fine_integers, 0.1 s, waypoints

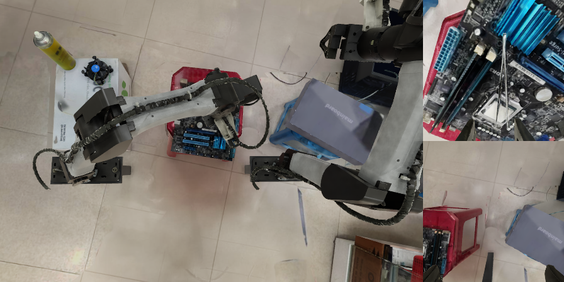R 275 -355 309, 46 2 -89, -1 -100 -3, 93. L 167 -93 64, 3 -7 -100, -42 90 -8, 36. Camera -5 -12 808, 12 -8 -99, -1 -100 8
27546,-35467,30939,-30285,291,-7331,9320,16669,-9323,6363,-6742,30475,-1250,3645

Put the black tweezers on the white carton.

27546,-35466,30941,-30285,291,-7332,9320,16487,-9263,6114,-6624,30455,-1250,3558
